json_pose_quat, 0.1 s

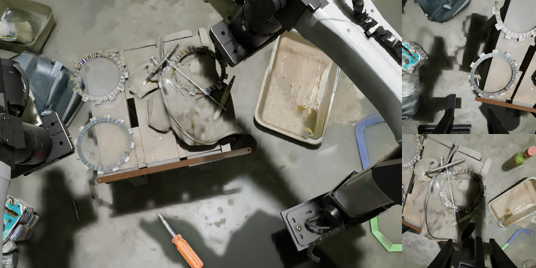R 323 -145 482, 24 14 -96, 26 -96 -8, 43. L 288 192 429, 16 -6 -99, 6 -100 7, 42. Camera 61 18 1054, 24 -10 -97, -38 -92 0
{"right": {"position": [0.323, -0.145, 0.482], "rotation": [0.056, -0.982, -0.127, -0.128], "gripper": 0.043}, "left": {"position": [0.288, 0.192, 0.429], "rotation": [0.033, 0.996, 0.031, 0.080], "gripper": 0.042}}

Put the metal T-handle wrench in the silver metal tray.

{"right": {"position": [0.334, -0.112, 0.466], "rotation": [0.043, -0.983, -0.148, -0.104], "gripper": 0.036}, "left": {"position": [0.290, 0.184, 0.407], "rotation": [0.020, 0.997, 0.053, 0.056], "gripper": 0.035}}
